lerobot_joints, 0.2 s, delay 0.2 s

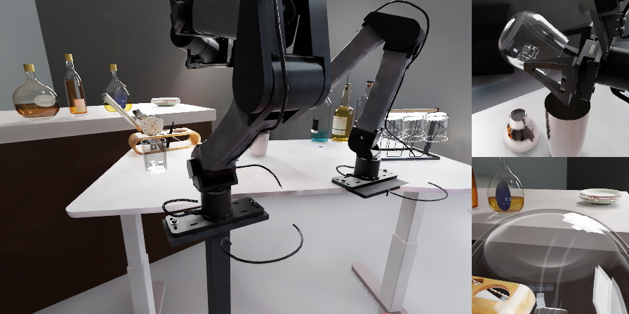R joints 22 77 32 49 0 -1, 389 -68 255, 93 37 7, 37 -93 0, 83. L joints 2 36 49 -30 50 14, 215 113 325, 65 -74 -21, -75 -66 0, 92. Camera -427 393 276, 86 -42 -30, -44 -90 0
{"right_j1.pos": 22.3, "right_j2.pos": 77.1, "right_j3.pos": 32.4, "right_j4.pos": 49.4, "right_j5.pos": 0.3, "right_j6.pos": -1.1, "right_grip.pos": 91, "left_j1.pos": 2.3, "left_j2.pos": 36.4, "left_j3.pos": 49.5, "left_j4.pos": -30.5, "left_j5.pos": 50.4, "left_j6.pos": 14.1, "left_grip.pos": 100}

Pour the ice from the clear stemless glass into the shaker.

{"right_j1.pos": 21.5, "right_j2.pos": 84.2, "right_j3.pos": 25.5, "right_j4.pos": 75.8, "right_j5.pos": -1.5, "right_j6.pos": -1.5, "right_grip.pos": 46, "left_j1.pos": 2.3, "left_j2.pos": 36.4, "left_j3.pos": 49.5, "left_j4.pos": -30.5, "left_j5.pos": 50.4, "left_j6.pos": 14.1, "left_grip.pos": 100}
